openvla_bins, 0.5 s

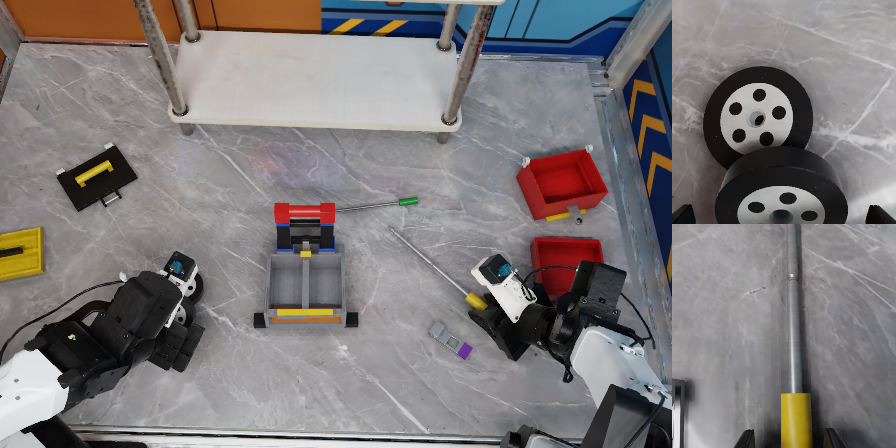R 228 129 911, -51 -12 85, 71 -62 33, 37. L -248 139 877, 9 -8 99, 88 47 -4, 88. Camera 890, 2 -43 -90

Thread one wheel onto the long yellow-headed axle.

126 127 131 128 128 128 102 128 128 131 128 128 128 237
